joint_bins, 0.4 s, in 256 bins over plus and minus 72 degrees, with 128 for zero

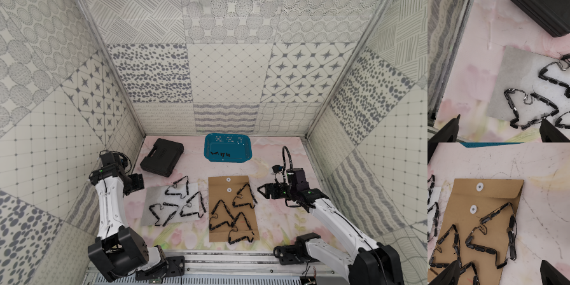R joints 8 58 35 -28 -25 12, 257 -197 127, 49 50 -72, 21 -86 -46, 80. L joints 23 82 79 -69 1 7, 283 420 199, 29 9 -95, 26 -96 -1, 80. Camera -94 78 915, 65 -5 -76, -8 -100 -1

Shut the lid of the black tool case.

128 128 128 128 128 128 219 128 128 128 128 128 128 218
